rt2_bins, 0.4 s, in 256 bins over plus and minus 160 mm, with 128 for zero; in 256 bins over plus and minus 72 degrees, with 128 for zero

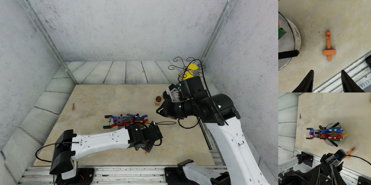R 211 -155 353, 35 55 -75, 10 -82 -56, 21. L 145 -99 123, 22 -22 -95, -57 -82 6, 44. Camera -55 -55 792, 66 -1 -75, -1 -100 0

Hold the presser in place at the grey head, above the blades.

0 129 129 127 128 129 128 201 126 118 104 129 127 126 138
